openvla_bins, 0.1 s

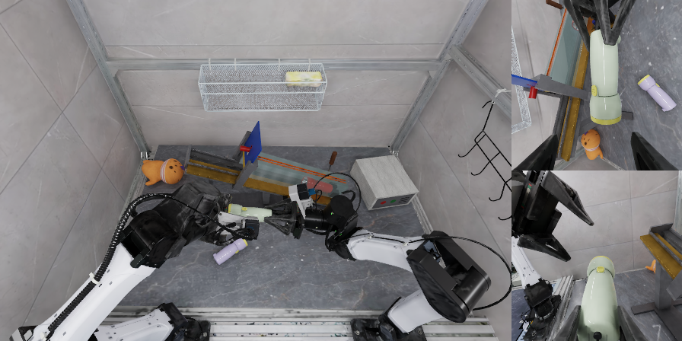R 34 118 713, -99 -11 -4, 4 -65 76, 35. L -74 104 654, 34 -4 94, -11 99 8, 72. Camera 896, 0 -63 -77

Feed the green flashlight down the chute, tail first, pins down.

128 127 128 128 128 128 0 129 129 132 128 133 128 196
